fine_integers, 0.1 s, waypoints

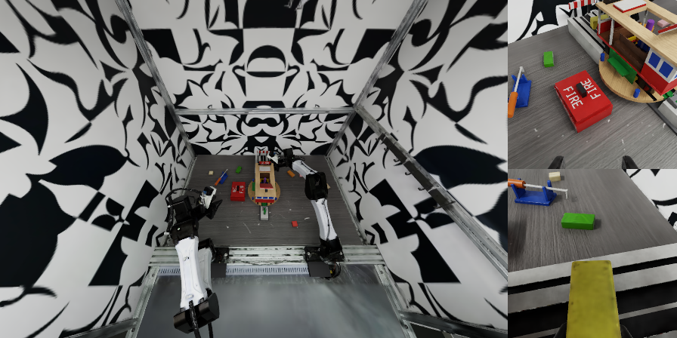R 569 -31 85, 18 88 -43, 98 -21 -1, 28. L 212 255 242, 74 -49 -46, -55 -84 0, 36. Camera -116 79 904, 62 -1 -78, -1 -100 1
56873,-3124,8545,-17179,-13781,-10731,2760,21209,25530,24160,23487,-7019,14341,3640

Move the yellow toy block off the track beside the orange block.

56977,-2950,8786,-16980,-13923,-10804,0,21219,25447,24159,23443,-7062,14409,3690
